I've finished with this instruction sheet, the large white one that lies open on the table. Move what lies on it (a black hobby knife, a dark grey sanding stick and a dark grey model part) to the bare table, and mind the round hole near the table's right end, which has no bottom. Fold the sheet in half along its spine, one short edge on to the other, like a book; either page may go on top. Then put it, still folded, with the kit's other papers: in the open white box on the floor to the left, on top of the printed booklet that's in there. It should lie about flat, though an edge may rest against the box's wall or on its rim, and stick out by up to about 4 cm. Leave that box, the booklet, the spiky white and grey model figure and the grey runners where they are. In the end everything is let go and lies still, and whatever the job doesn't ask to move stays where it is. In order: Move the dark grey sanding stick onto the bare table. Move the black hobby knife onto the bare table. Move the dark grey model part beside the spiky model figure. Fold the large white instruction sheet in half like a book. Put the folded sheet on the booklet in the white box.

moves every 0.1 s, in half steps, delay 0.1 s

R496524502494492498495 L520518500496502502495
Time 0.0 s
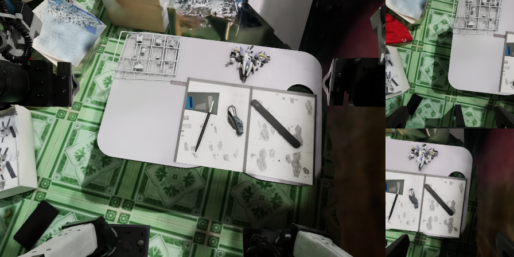C571 R570606306500588547600501498094 L438609308501591542600500497094

R491546505488484496495 L539534502492506501495
R484588511479468491488 L574566502483508502486
R479612517473456489490 L594584503480508502488
R477628523470448487486 L608598505478508506483
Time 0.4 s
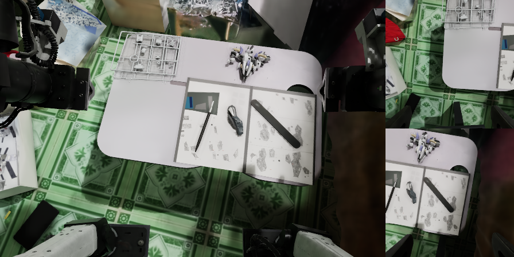C571 R569615306498592539600500505083 L447616308503593536599501489084

R478630528471444485491 L607602510478504506488
R478628528472442483486 L605604516478502506483
R479628527474442482490 L605606516478500506488
R482628524472442483485 L606606514478500506483
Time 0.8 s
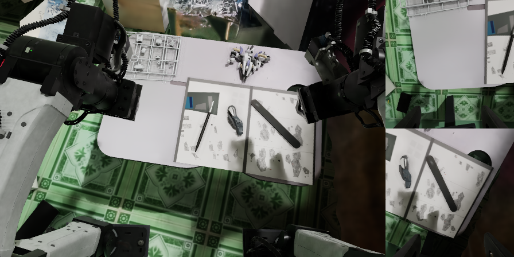C571 R564637308494598520595500531066 L467633308504598522598501478063

R483630522472442483490 L610606512478502506488
R487620520474446485488 L611608510477504507483
R486612517475450486493 L611608508477504507488
R486594515486464489500 L602598509478502506487
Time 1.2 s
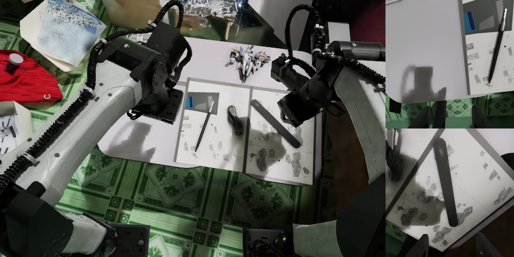C571 R561657312496600502583502555050 L486652309501600508596502471043

R486582512492478491500 L600582512484502501493
R488562506496488495500 L584562512491498498500
R491548508498494496500 L573552507495496496500
R496532502498496496500 L557538501498494496500
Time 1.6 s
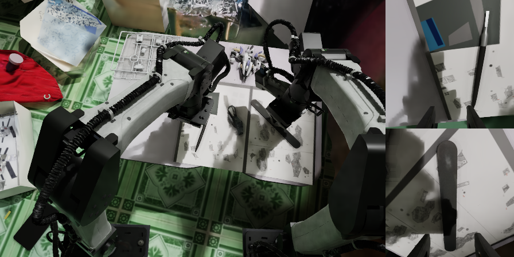C571 R558669314499600499577502564048 L500667311497600501594503467034

R498520496495496496500 L544530502498494496500
R500514490494496498500 L528516499497494498500
R500512487492498497500 L517508498496494499500
R501512486492498497500 L508502496496496499500
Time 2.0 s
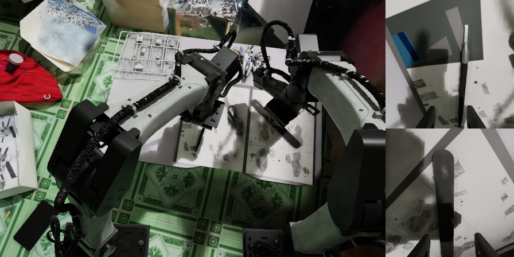C571 R558671316499600501576500565048 L506672312498600502594502467034

R499512484491498498500 L505500494496496499500
R499510484491498498500 L506500492493496499500
R500506487494498498500 L505500491493498499500
R501502488 L502500491494498501500
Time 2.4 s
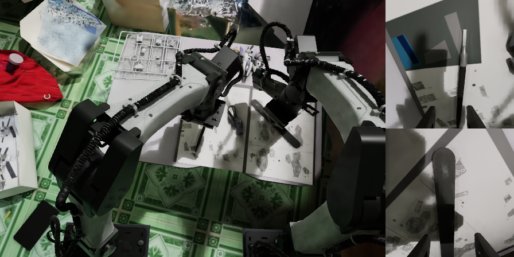C571 R558672316500600500576501565048 L507672313499600503595501469034

R500500490 L497502488493500502500
R501498493 L494502488493500502500
R499498494 L495502491495500504500
R499498494 L495500494
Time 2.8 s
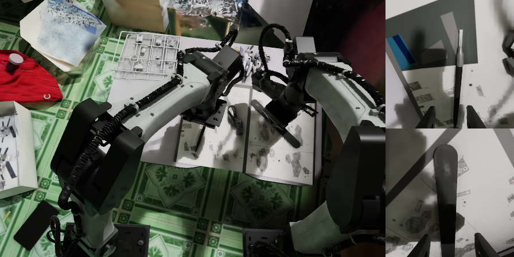C571 R558672315500600499576501565048 L507672312500600501595501469034

R499498494 L497500498
R501498496
hold
hold
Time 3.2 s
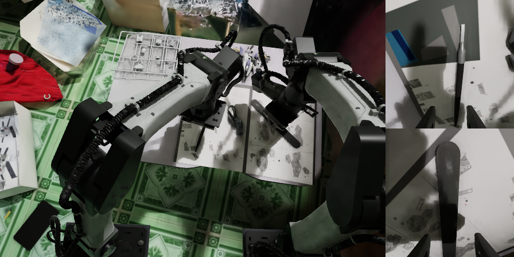C571 R558672314500600498576501565048 L507672311499600499595501469034

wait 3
R500502500 L504504498
R498508499 L505510496
R498512499 L508514493
R498512503 L508518493500502500500
R498512509504502501500 L506520495
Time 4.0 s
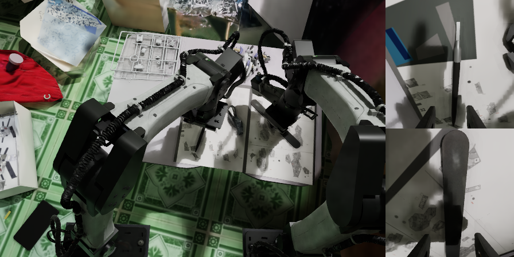C571 R558674312500600495576503565048 L508672310498600499595501468034

R497512513507504501500 L506524495
R498516516507502501500 L505526496
R498520519507502501500 L502530497
R498516522509502502500 L500528500
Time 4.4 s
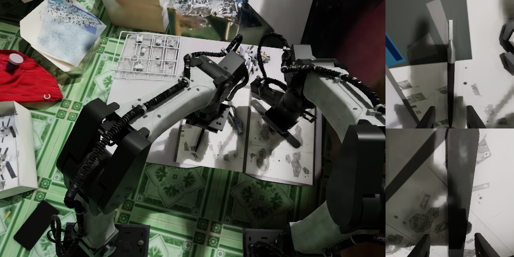C571 R558676311500600494576504565048 L509674310498600499595501468034

R498520522507502501500 L499530502
R498524519507502501500 L499530502
R498528519507502501500 L497532500
R498528519507502501500 L497532500
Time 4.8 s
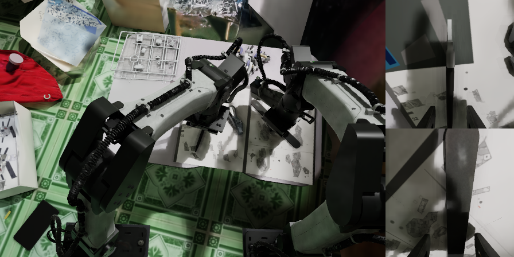C571 R558677311500600495576503565048 L509676309498600499595501468034

R497528520507502501500 L499532502
R500500500500500500500 L500500500500500500500
R500500500 L500500500
hold
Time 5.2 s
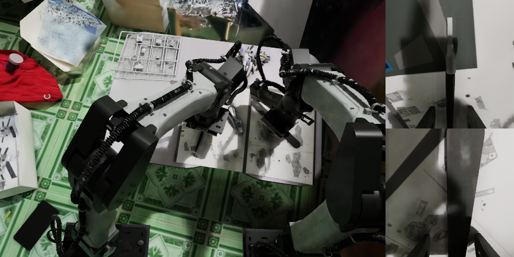C571 R558678311500600495576503565048 L509678309498600498595501468034

hold
hold
hold
R500500503502500501460 L500498500500500500466
R499500504502500501460 L500498500500500500466
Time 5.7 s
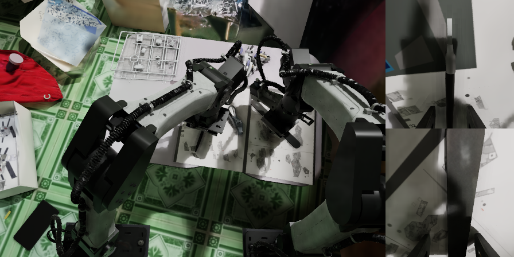C571 R558678311501600495576502565039 L509678309498600498595501468024

R497500500500500503469 L500498500500500500486
R497500500500500503480 L500498500500500500494
R497500500500500503480 L500498500500500500494
R497500500502500501480 L500500500500500500494
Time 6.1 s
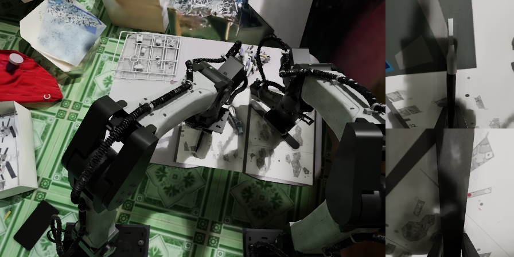C571 R558678311502600495575502566020 L509678309498600498595502468007

R497486500 L500484500
R497470500 L500468500
R496440502 L500442500
R498412503 L498418499
R497418510 L497432498
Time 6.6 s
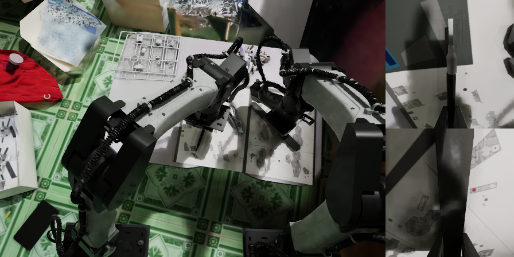C571 R558676310502600493575504566020 L509675310497600498595502468007

R497438510507500501490 L495450494
R498464503 L490468490
R498476503 L493472492
R497476510 L497472498505500496494
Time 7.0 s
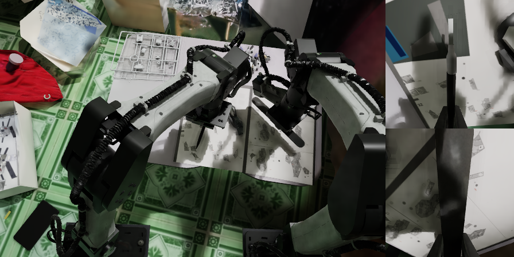C571 R558670310502600493575504566020 L509671310496600496595503468007

R498478516507500501490 L498472499505500496494
R498480516507502501490 L500476500505500496494
R497484510506500502490 L500486500
R498490503
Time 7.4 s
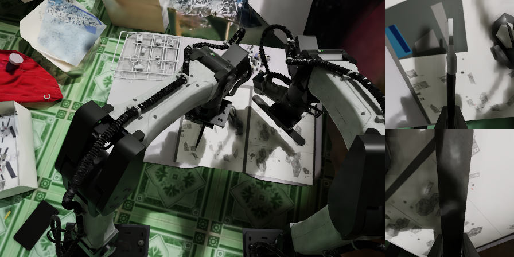C571 R558668311502600494575503566020 L509667310498600498595502468007

R497494500
hold
hold
hold
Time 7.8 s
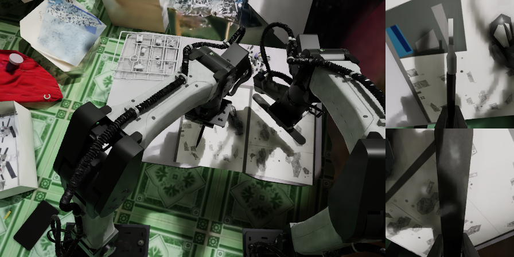C571 R558667311501600495575502566020 L509667310498600499595501468007

hold
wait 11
R485502503500506500490 L471502505500498500494
R466502504501510498490 L444502510500494500494
R451502505501514498490 L397498521501490498494
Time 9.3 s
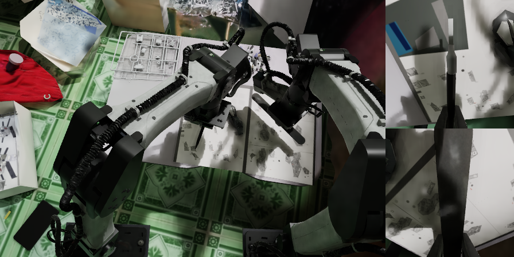C571 R557667311501600495575503566020 L507668308496600497595502468007

R445502505500520500490 L366484542508486493494
R449502506500524500490 L349476554512488491494
R449504506500528500490 L347478556513490490494
R448510502497528500490 L354486551513496493494
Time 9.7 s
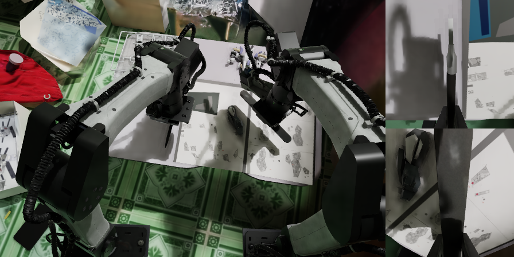C571 R548666312501600497578501563020 L484668312496600494598503481007

R446514501496528499490 L358492546512498494494
R448516502494528498490 L378500542511500496494
R449518501494528498490 L395506540511502496494
R446520498492530497490 L426528533511506499494
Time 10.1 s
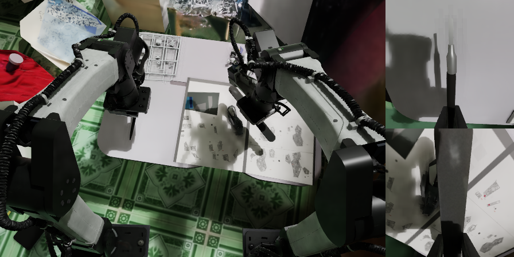C571 R539665314500600500582500557020 L461669317498600494599501490007

R443520499491530498490 L449550526510510497494
R442520500492532497490 L472556523508510499494
R442522500492532497490 L482556524508510499494
R441522497492532497490 L488540526506508499494
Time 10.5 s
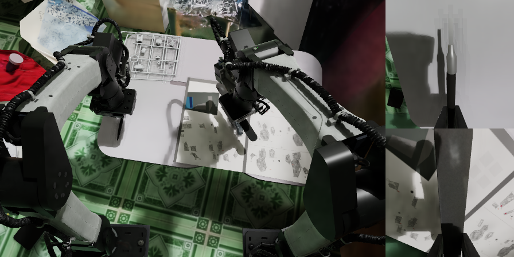C571 R529664315499600500587501549020 L453674318499600496599501489007

R441522497492532497490 L491526521506506499494
R443522499492532497490 L492516519506504499520
R443522499492532497490 L492512517506502499520
R437524499491534495490 L492486514503502500516
